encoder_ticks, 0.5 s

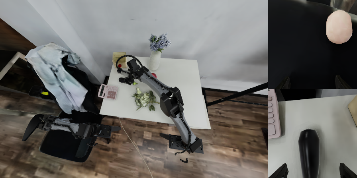R joints 42 147 130 -38 -20 -33, 423 155 73, 17 61 -77, 98 -17 8, 79. L joints 88 182 93 44 -11 -10, -16 824 -292, -16 70 -70, 97 23 0, 68. Camera 60 -5 741, 37 11 -92, 13 -99 -7
2530,3719,3527,1611,1824,1670,79,3053,4123,3103,2553,1926,1932,68

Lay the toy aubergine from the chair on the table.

2539,3836,3622,1612,1803,1642,78,3053,4116,3102,2573,1943,1930,67
